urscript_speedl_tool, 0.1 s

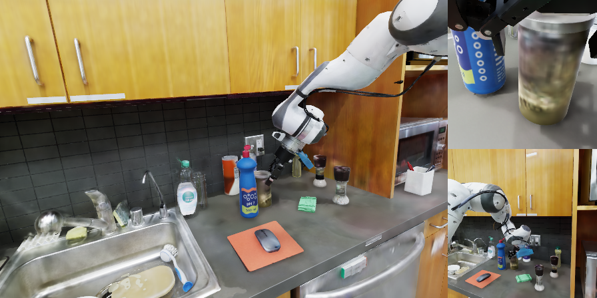R 153 336 858, -56 83 8, 17 3 98, 87. Camera 441, -2 21 98, 100 8 0

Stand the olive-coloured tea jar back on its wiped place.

speedl(in_tool([0.004, 0.008, -0.002, -0.01, -0.03, -0.01]), a=5)
rq_move(0)
